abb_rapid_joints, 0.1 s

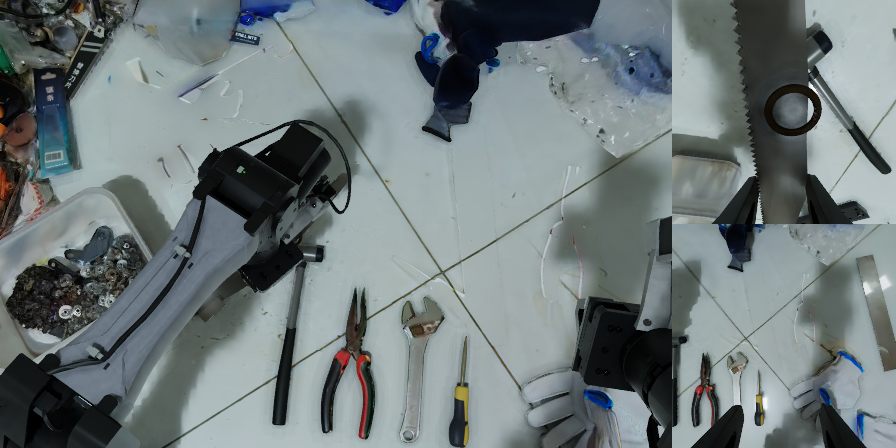R joints -15 76 98 -83 -6 -12, 276 -282 305, 49 -1 -87, -3 -100 -1, 57. L joints -26 112 99 -82 -3 14, 317 88 113, -8 11 -99, -65 -76 -4, 36. Camera 188 -31 887, 24 3 -97, 12 -99 0
T_ROB_R: MoveAbsJ [-14.9,76.2,98.4,-83.1,-6.2,-11.7], vmax, fine, tool0;
T_ROB_R: g_MoveTo 56.6;
T_ROB_L: MoveAbsJ [-26.1,112.4,98.6,-82.1,-3.2,14.4], vmax, fine, tool0;
T_ROB_L: g_MoveTo 36.3;

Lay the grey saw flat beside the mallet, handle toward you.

T_ROB_L: MoveAbsJ [-25.0,99.3,83.8,-78.2,1.4,-16.3], vmax, fine, tool0;
T_ROB_L: g_MoveTo 0.0;
